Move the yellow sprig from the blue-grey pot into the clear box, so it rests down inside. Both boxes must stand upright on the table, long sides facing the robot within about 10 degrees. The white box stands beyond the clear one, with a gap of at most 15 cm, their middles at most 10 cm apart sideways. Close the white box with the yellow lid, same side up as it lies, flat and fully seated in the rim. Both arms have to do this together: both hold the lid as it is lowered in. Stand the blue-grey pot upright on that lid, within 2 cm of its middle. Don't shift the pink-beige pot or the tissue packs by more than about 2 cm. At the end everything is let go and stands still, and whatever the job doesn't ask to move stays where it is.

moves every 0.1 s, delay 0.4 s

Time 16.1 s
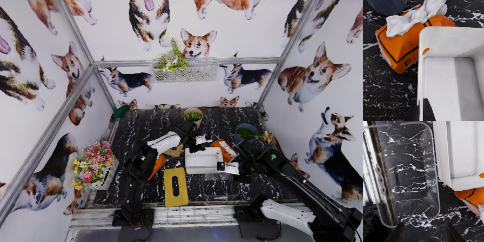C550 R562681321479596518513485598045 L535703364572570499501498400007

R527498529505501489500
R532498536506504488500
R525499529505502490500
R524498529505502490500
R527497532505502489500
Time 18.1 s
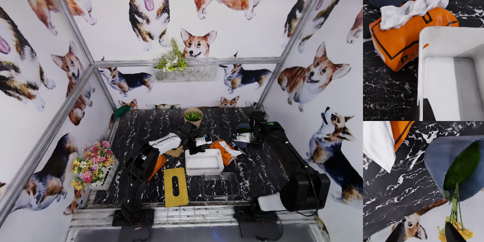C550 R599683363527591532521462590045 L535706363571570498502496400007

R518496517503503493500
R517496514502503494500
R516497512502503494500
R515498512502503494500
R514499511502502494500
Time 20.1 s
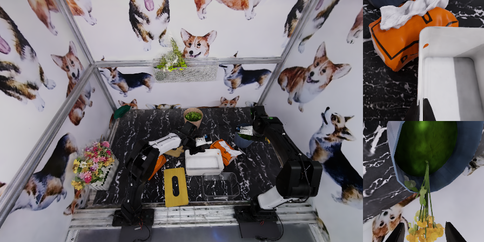C550 R610682375541584536521453586045 L535706363571570498502496400007

R505510505 L498498499
R508517509 L497498498
R508522509 L497499497
R507524507 L497499497
R504524505 L497499497
R502520504 L497500497
R501518503 L496500498
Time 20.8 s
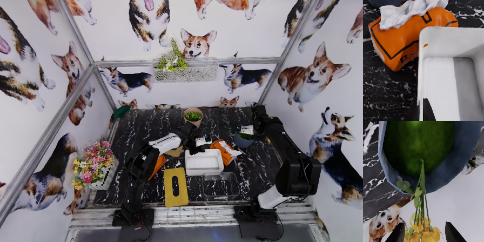C550 R613683377542583536521452585045 L535706363571570498502495400007

R500517502499498502500 L496500498
R500517501499498502500 L496500498
R500517500498498502500 L496500498
R500517500498498502500 L496500498
R499516499498499502500 L497500499
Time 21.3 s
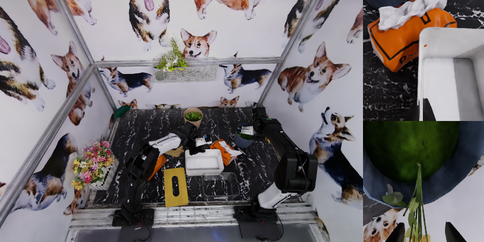C550 R616689381543583536521452585045 L535706363572569498501495400007

R497514497498499502500 L498500499
R496512496498499502500
R496511496498499502500
R496511495498499502500 L498500501
R496511495497499502500
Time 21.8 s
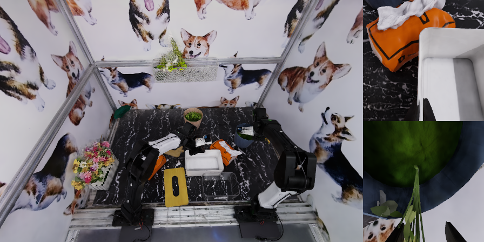C550 R617691382542583537521451585045 L535706362572569497501495400007

R497509495498499502500
R497504498
R498502498
hold
hold
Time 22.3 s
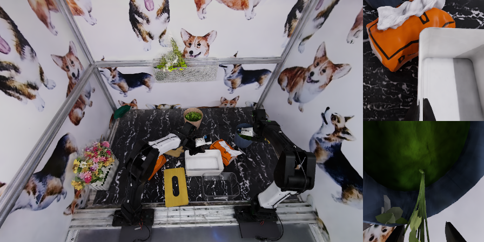C550 R617694381541583536521453586045 L535706362572569497501495400007

hold
R500499500500500500495 L500500501501500501527
R500499500500500500495 L500499501501500500527
R500499500500500500493 L504496502502500498516
R500499500500500500493 L507492505503501495500
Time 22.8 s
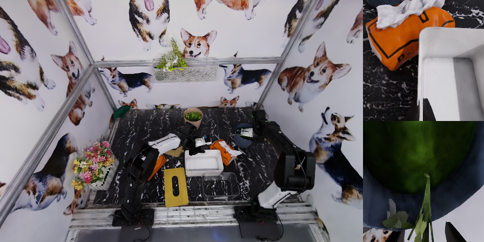C550 R616695381540584536521453586045 L535706362572569497501495400007

R500499500500500500493 L508491505504501495500
R500499500500500500493 L507491506503501495500
R500499500500500500493 L507492504503501496500
R500499500500500500493 L505494502502501497500
R500499500500500500493 L504495501
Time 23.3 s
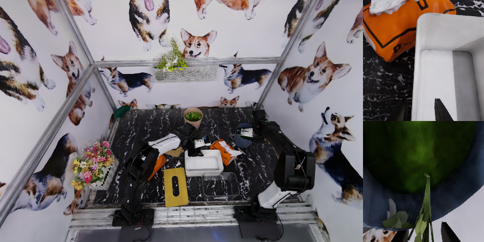C550 R616695381540584536521453586034 L533709361568573497503493400033

R500499500500500500493 L502496500
R500499500500500500493 L501497500
R500499500500500500493 L501497500
R500499500500500500493 L501498500
R500499500500500500493 L500498500
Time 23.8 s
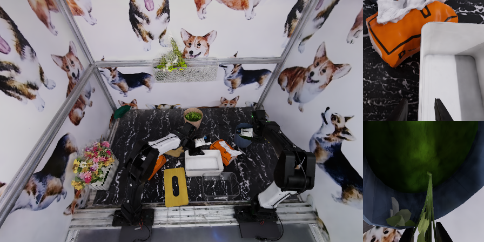C550 R616695381540584536521453586023 L534707362570571498503495400033

R500499500500500500493
R500499500500500500494 L500498501
R500499500500500500494
R500499500500500500506
hold
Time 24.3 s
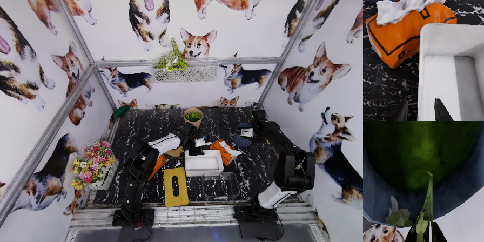C550 R616695381541584536520454586015 L534707362571571498502495400033

R500490499 L500494500
R499481498 L500490500
R499468497 L500480500
R499459497 L499470499499499500500
R499460496 L497461496499494500529
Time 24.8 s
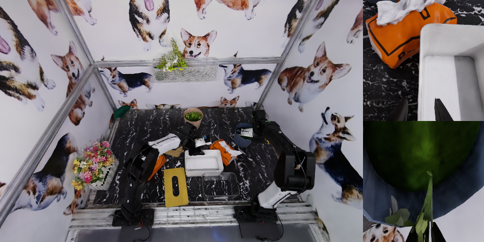C550 R616694381541584535520454586014 L534707362571570498502495400033

R499465494 L495458493499489501529
R498464493 L491466489498484502514
R498460493500500501500 L490476486497480503500
R498459494 L488490487496480504500
R490466486504501503500 L483502482495476505500
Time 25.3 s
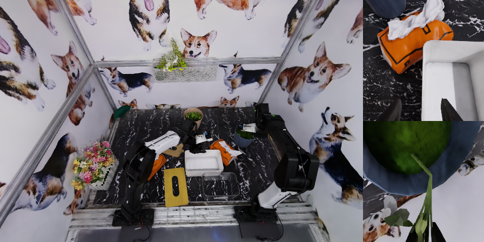C550 R616681381540584536520453586014 L534695363573569501505497400062

R482474477506501504500 L480507480496473505500
R484486478505502504500 L483508485497478504500
R477491475509502506500 L485504489499478502500
R473500474512503508500 L485504491501477502500
R471505474513503509500 L482509487500477503500
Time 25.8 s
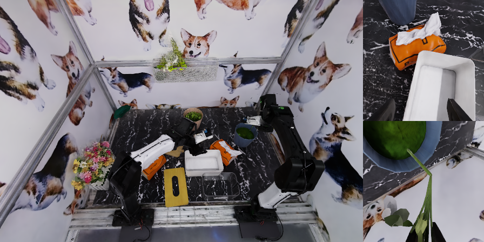C550 R615666379539583540521449584014 L530686354569571514525495403062

R469500477514503510500 L482507484500477502500
R469496480514504512500 L481505487500476501500
R468498480512504513500 L480507488500475502500
R467501478507503516500 L480507487500475502500
R467502475502503517500 L479508487500475502500
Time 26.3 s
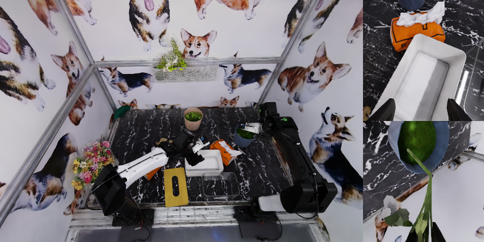C550 R606664367534581547524444579014 L526685345564572526543495410062

R466504471498503518500 L477510486500475503500
R475506478497503514500 L479511494500479503500
R474506475496503515500 L478512493500479504500
R473505473495503516500 L476513491499478505500
R467504468495502518500 L475513484499476505500
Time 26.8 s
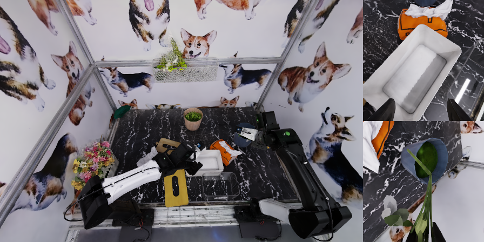C550 R592661356520581556535441573014 L521683334557571541562495422062

R475503475496502514500 L478512490500480505500
R474503475496502514500 L475513492500479505500
R472504473495502515500 L473514491501477505500
R466504469494502518500 L470514486501476505500
R475503476495503514500 L475512490501480505500
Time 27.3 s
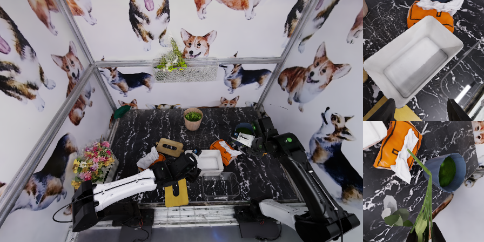C550 R582662346505585552543451576014 L517683326549572549575494434062

R476508475492504513500 L474515495502478505500
R474513474490504512500 L474519496502476506500
R471514472489503512500 L475521494502476506500
R472521471486505510500 L477530496502474506500
R474526472482507507500 L478536500503472507500
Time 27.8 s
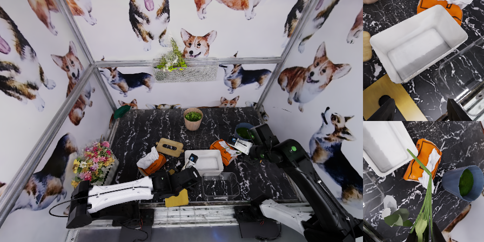C550 R572661336491587548549462578014 L512684320539574555585493448062

R478527476482507504500 L480535503504474506500
R480528479482507502500 L480536504505475506500
R482527481483506501500 L480533505505477505500
R483526482484505501500 L481531504506479506500
R486521485487505501500 L481526504506482506500
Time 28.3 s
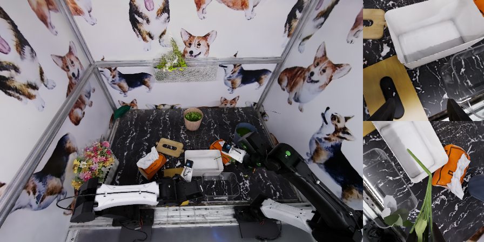C550 R561667325481592533552481583014 L509692315523577560595495470062

R490515488491504502500 L481523504506484506500
R492512492493503501500 L482519505506486506500
R493510494495502501500 L483518506506488506500
R493509495496502500500 L483516505506490507500
R494510495496501500500 L484514505507491507500
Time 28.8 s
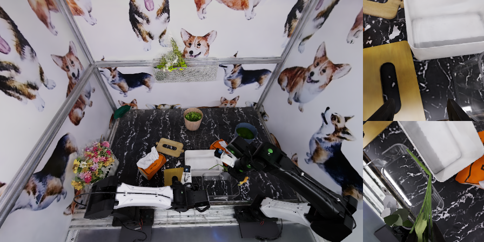C550 R556675319482597517555495583014 L507701313510578562599495490062

R494510496496501500500 L484514505507491507500
R495510497496501500500 L484514505507491508500
R494509497497501500500 L484511506507493508500
R495508498 L485507506507495507500
R495507499 L487503507507497507500
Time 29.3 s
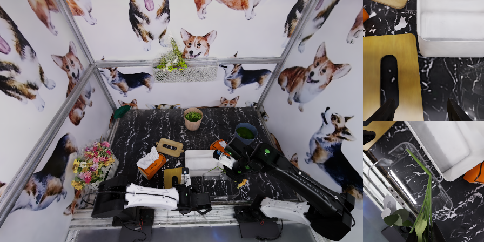C550 R554677317482597513556499583014 L507706313504578563600494501062

R496506500 L487503507507497507500
R496506500 L487503507507498508500
R496506500 L487503507507498508500
R496505500 L489502506506499507500
R497503500 L491501505504499505500
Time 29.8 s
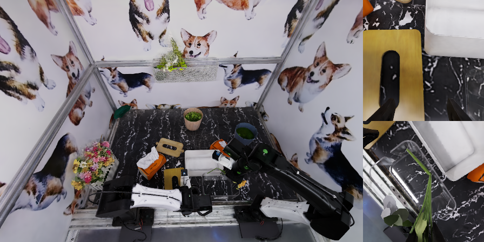C550 R554677316482598512557500582014 L506708312501578562600494506062

L494500503503500503500
L496501501
L497502500
L498502500
hold
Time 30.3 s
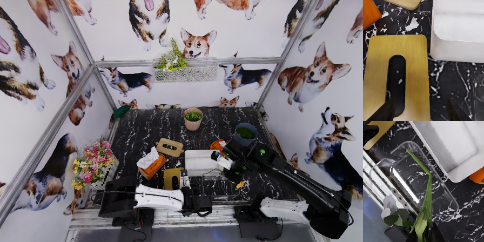C550 R553679317482598511557501582014 L503708314496574567600499507062

hold
hold
hold
R500505499
R499511499
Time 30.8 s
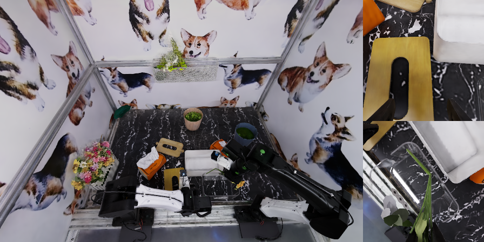C550 R553679317482598511557501582014 L502709314495574567600501507062

R498524499500501500500
R496533500
R496525501502501502500
R494525504503501503500
R493527507504501504500
R495530506503501503500
R495528506504501504500
